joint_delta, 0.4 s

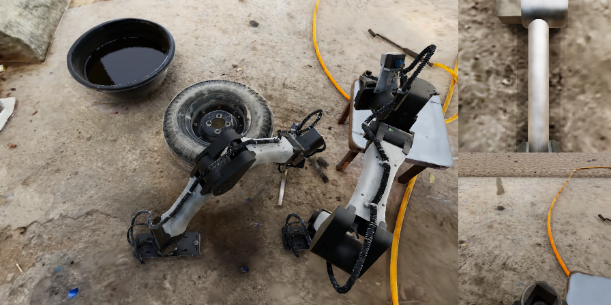R joints -34 60 57 -10 -33 -8, 335 -350 353, 98 -2 -19, -2 -100 1, 22. L joints -62 130 94 -32 -20 -41, 293 -191 18, 47 -15 -87, -29 -96 1, 13. Camera -181 39 879, 50 -2 -86, -5 -100 -1

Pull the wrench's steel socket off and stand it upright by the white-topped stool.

R500500500500500500478 L501506498505479496523
